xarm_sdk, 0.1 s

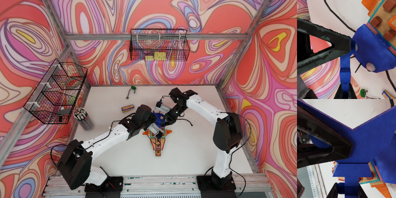R 287 -26 153, -27 60 -75, 76 -35 -55, 25. L 315 25 175, 58 -52 -62, -27 60 -75, 7. Camera -116 69 891, 63 -1 -78, -1 -100 0
right.set_servo_cartesian([287.1, -25.5, 152.6, -143.9, -21.5, 50.6])
right.set_gripper_position(234)
left.set_servo_cartesian([315.0, 25.3, 174.9, -129.5, 11.9, -141.6])
left.set_gripper_position(69)

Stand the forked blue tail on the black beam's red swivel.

right.set_servo_cartesian([287.1, -25.7, 152.4, -144.0, -21.5, 50.6])
right.set_gripper_position(0)
left.set_gripper_position(0)
